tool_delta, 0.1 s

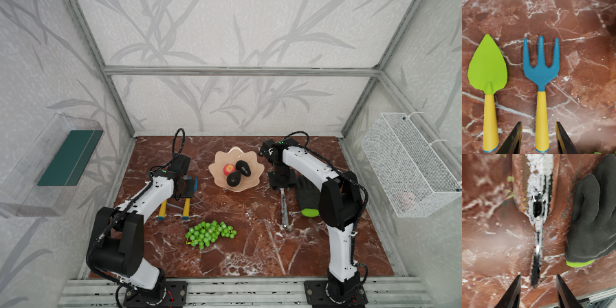R 225 801 479, 22 97 -3, 98 -22 2, 38. L -179 802 468, -1 92 39, 100 1 1, 37. Camera 893, 1 77 64, 100 -1 0

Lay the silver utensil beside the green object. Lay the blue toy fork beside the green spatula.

R501501493502503501500 L500500498500500500501
